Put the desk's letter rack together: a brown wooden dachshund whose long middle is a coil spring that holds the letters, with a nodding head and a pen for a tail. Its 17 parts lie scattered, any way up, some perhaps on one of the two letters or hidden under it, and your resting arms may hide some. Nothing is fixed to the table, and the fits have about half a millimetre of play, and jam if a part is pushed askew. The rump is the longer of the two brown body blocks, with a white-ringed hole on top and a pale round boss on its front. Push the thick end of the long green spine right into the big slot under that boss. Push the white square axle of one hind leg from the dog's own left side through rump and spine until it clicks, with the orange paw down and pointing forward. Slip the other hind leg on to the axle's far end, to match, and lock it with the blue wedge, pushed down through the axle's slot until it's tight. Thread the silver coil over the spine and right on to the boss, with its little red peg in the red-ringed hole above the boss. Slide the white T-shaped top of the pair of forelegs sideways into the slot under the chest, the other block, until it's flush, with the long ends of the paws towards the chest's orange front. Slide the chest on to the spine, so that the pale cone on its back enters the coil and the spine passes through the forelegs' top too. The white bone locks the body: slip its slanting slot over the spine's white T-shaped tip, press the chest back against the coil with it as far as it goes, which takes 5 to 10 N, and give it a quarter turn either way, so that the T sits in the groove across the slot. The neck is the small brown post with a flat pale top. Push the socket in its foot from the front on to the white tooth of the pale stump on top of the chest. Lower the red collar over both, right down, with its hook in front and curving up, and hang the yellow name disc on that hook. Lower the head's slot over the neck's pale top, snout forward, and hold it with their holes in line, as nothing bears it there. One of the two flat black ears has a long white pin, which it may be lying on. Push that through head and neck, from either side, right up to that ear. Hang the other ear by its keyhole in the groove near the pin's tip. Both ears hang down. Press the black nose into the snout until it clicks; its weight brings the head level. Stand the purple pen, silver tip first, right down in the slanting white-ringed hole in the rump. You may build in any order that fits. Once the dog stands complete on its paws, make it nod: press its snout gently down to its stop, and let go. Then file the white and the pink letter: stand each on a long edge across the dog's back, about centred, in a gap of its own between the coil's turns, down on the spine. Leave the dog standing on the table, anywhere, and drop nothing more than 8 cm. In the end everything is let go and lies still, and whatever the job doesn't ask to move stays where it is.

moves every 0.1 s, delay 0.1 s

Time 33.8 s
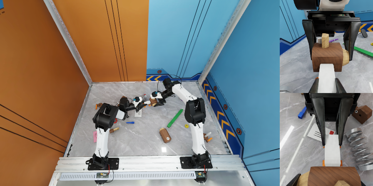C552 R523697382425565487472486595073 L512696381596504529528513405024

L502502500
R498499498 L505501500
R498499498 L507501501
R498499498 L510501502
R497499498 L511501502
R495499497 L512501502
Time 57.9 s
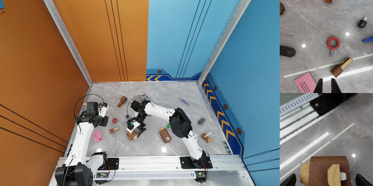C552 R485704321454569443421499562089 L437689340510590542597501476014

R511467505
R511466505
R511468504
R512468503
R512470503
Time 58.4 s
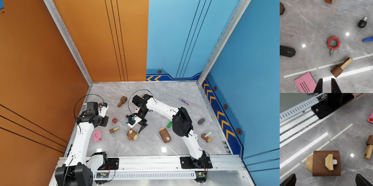C552 R487693326453569444421497562089 L437689340510590542597501476014

R510479500
R508489498
R506497495499498498500
R504498496
R503497497
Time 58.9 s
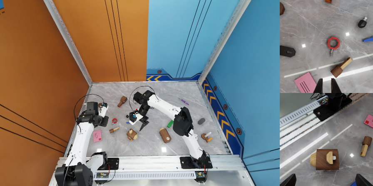C552 R489688327454568444421497562089 L437689340510590542597501476014

R503498497
R502498498
R501498499
R500497500
R499498500
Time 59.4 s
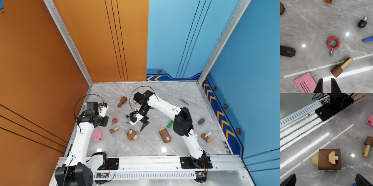C552 R490688326455569443421498561089 L437689340510590542597501476014

hold
hold
hold
R505499505500503499500 L507497502499499498513
R509498510500506498500 L513495503498498497513
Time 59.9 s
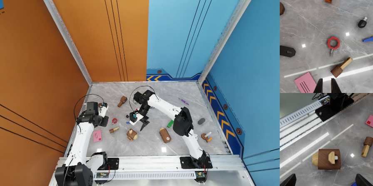C552 R490687326455569443420498560089 L437689340510590542597501476019

R523495522501513495500 L530486505494495493520
R537492533502520493500 L544476508492492491513
R550485542503527492500 L557468507489488489520
R556477545505531492500 L562468501486483489513
R559476541506533492500 L563472491483480491520
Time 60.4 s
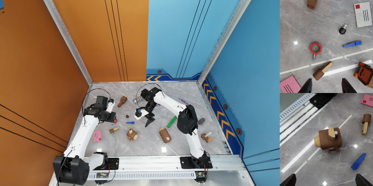C552 R502688337451573452434506575089 L453683344517592534597490478048

R561481536505534491500 L563474484482478493513
R563487531504535491500 L561477478482477495520
R564490529503536491500 L560479475482476498513
R565492525503537491500 L560483472483476501507
R565492522503538491500 L561487472484476503500
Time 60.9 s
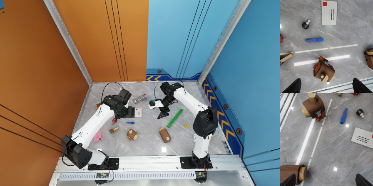C552 R531683351445581480479510597089 L486673339522596518598478499077

R566494516503538492500 L562494472485477505500
R566495513504539492500 L562500473487477507500
R567497508504540493500 L561510477489479509500
R566498506504540493500 L561518480491481510500
R565500501504541493500 L557529486493483511500
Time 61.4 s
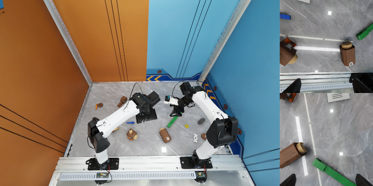C552 R558683354452587505529511595089 L517674330515599506597484519077

R564502498504541493500 L554537490495485511500
R563504494504542494500 L548545489497487510500
R563505491504543494500 L544549487498488510500
R560506488505543494500 L534546487499490509500
R558507486505542494500 L529542489500492507500
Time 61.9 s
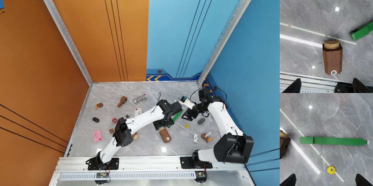C552 R581686349466591524570508571089 L538691327506600501595494530077

R550507487506538495500 L514532493501494505500
R543506489506534495500 L506524497502496503500
R531504494506525496500 L500515501502497502500
R523501498506519496500 L498510501502498502500
R515498503506511497500 L498503501
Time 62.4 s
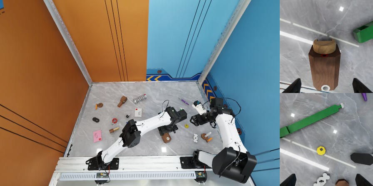C552 R598690341484592535594504534089 L545704324501600500594499535077

R509497506506507497500 L497500501
R506497507506504498500 L496498500
R505497506506503498500 L496497500
R505497506506503498500 L495497500
R504497506506503498500 L495497500
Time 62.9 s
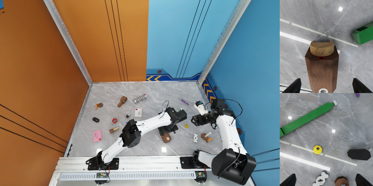C552 R599691341486592536595503530089 L545705324502600500594498535077

R504496505505502498500 L495497499
R503497504504501498500 L495497498
R502499503 L496497498
L496497498
L497497499
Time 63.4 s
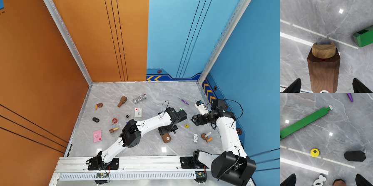C552 R601690343489591541596499528089 L544705325500600502593499536077

L499497499
L500497499
L500497500
L501497500
L501498500
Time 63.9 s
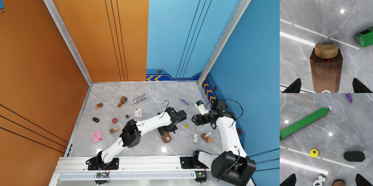C552 R601690343489590541596499528089 L544705324499600501593500536077

hold
hold
hold
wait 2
L500507500
L500514500
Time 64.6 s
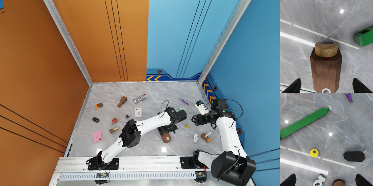C552 R601690343489590541596499528089 L543705324500600502593500536077

L501521500
L505524502
L507523503
L509521504501500496500
L509518503501500496500
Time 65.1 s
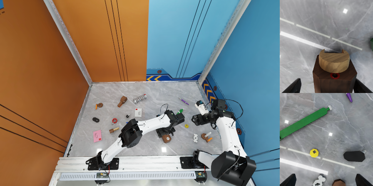C552 R601690343489590541596499528089 L541714323496600500593503536077

L509517503501500496500
L508515502
L507512503
L507509502
L506507502
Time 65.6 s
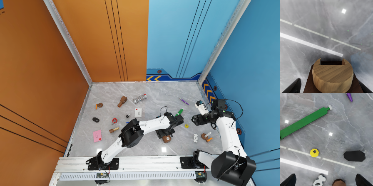C552 R601690343489591541596499528089 L542719324499600501593501536077

L504506501
L503505501
L503505500
L503504500
L503504500499500500460
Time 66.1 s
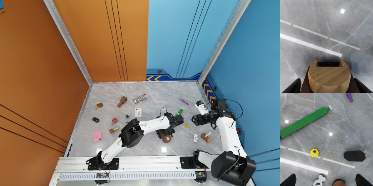C552 R601690343489591541596499528089 L543719324500600502593500536077

L502504500499500500460
L502504500499500500460
L502504499499500500460
L502504499499500500460
L502504499499500500460
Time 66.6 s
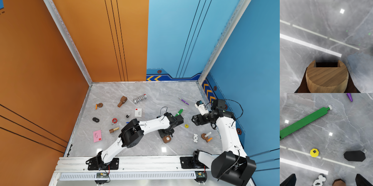C552 R601690343489591541596499528089 L543719324500600502593499536052

L501503500
L501503500
L501503499
L501503499
L501503500
L501503500
L501503500
L501503500
L501503500
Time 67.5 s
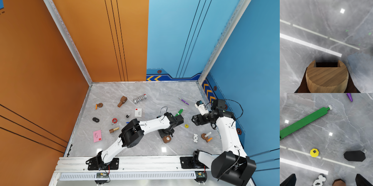C552 R601690343489591541596499528089 L543719324500600501593500536052

L501503500
L501503500
L500503500
L500503500
R502500499499503499492 L500498500
R503500499498506497492 L501493501
R508499497496515492487 L502480501
R512497496494522488491 L502467501
R517492496496531484488 L495446498496504495490
R522488498499538481492 L482426495491508492490
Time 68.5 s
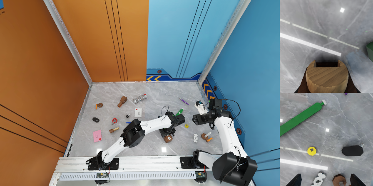C552 R601691342500593536598493518072 L546718325501600500593499536052

R517486506504540482487 L469419489484515484490
R510487514509541484491 L463410487480520476490
R497494522513540488488 L460410482481524467490
R487501528515538491492 L464418475482526462490
R475506531519535494495 L468428466485528459490
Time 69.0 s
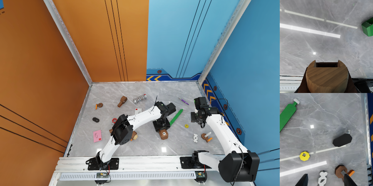C552 R598693344531590530594474478050 L533697323521595475596484522052

R468509532522533496500 L474432464487528455490
R461512530525530499500 L477431463491527452490
R457515527527527501500 L476428463493525449490
R455517522528525502500 L476426461497522446490
R455521517528523503500 L475425460498520445490
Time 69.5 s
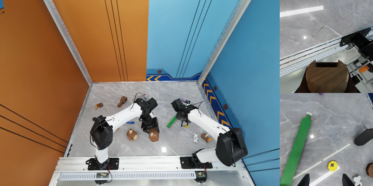C552 R579702352541583537584480450050 L521682313551572453583444503052

R463523513525521503500 L477429462500517447490
R471523511524518504500 L479433466502514450490
R489517514519514502500 L483443471502511458490
R502513516515510501500 L486450475502508464490
R508506516511507499500 L492459481502506473490
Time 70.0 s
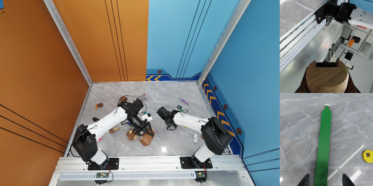C552 R567712353543578545577494436050 L514670304569547445553415494052

R510503514508505498500 L494466485501504480490
R508500510505503497500 L495469488501502484490
R507500507504502496500 L495472489500501487490
R506500504503502496500 L495473489500501488490
R507500503502502495500 L495473490500501489490
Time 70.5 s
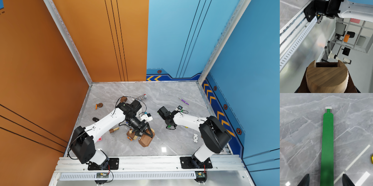C552 R567713356543576548574501433050 L513667303573539444542410492052

R507499503502502495500 L495475491500501490490
R507499503502502495500 L497482493499501493490
R506499503502501496500 L498490495498501496490
R504498502502501497500 L499497498
R502498502
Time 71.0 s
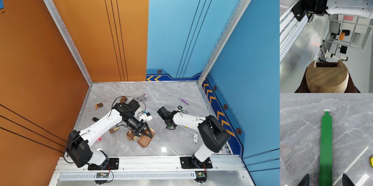C552 R569713357546574549574499433050 L512660300576532443533406491052

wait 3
L501501501
L501501501
L501501501
L501501501
hold
L501501501
R503503503
R507507507
R511511511
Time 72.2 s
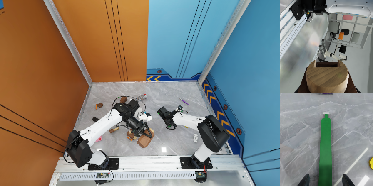C552 R570713358547573550573500431050 L512660300576532443533406491052

R512515513
R510516512
R507515512
R502513508499497502500
R498512504499497502500
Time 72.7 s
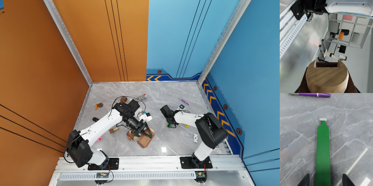C552 R575717362549572549571498430050 L512660300575532443533406492052

R496511501499497502500
R496511500499498502500
R497509499499498502500
R497507499499498502500
R497506498498498502500
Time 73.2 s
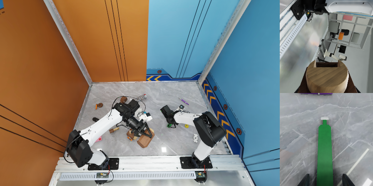C552 R575720363549572549572499430050 L512660300575532443533406492052

R497505499498498501500
R497505499498498501500
R497505499498498501500
R497503499
R498503499
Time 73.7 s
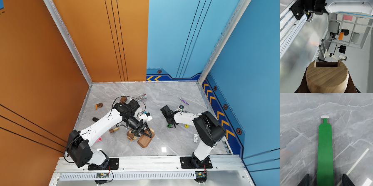C552 R575720363548573549572499431050 L512660300576532443533406492052

R499502499
R500501499
hold
hold
R500500499500500500460
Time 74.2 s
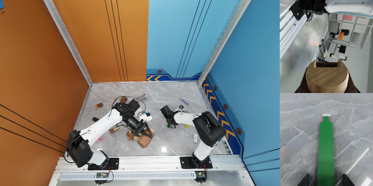C552 R574721363547573549573499432050 L512660300576532443533406492052

R500500499500500500460
R500500500500500500470
R501500500500500500477
R501500500500500500477
R500500500500500500477
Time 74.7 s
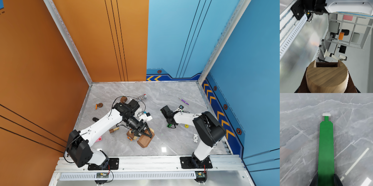C552 R574721363547573549573499432024 L512660300575532443534406491052

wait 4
R500496500
R500491501 L500500500
R499477501
R499463502
R489451510512502509490 L500501500
R479445518523503518490
R472452521531504527490
R466460523536505532490
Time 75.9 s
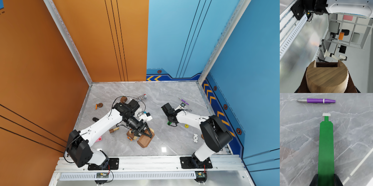C552 R572710364542572555572510431024 L512660300575532443534406491052

R464467520537505536490
R462464522538504539490
R463454521540503542490 L500500500
R464445520541503544490
R466438515541501546490 L498493499
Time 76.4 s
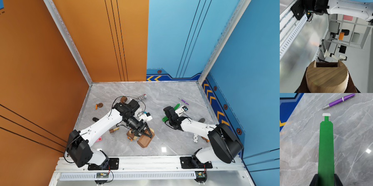C552 R562703368518557580553564443024 L512660300575532443534406491052

R468433510541500547490 L496487499501500499490
R473429502540498548490 L496477502
R477424496540497549490 L496471504502500498490
R482420488538495549490 L506482514
R486418482537494549490 L516497521
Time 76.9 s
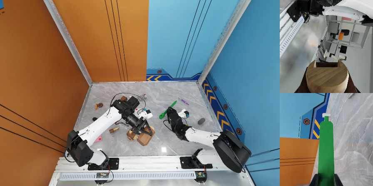C552 R555689366497526597513596475024 L512652302577532444530406487052

R490423478534493545490 L523512526497500502490
R493429476530493540490 L527518528
R493442477523494531490 L524516524
R492451477518496524490 L521511521
R494461482513498517490 L516506514
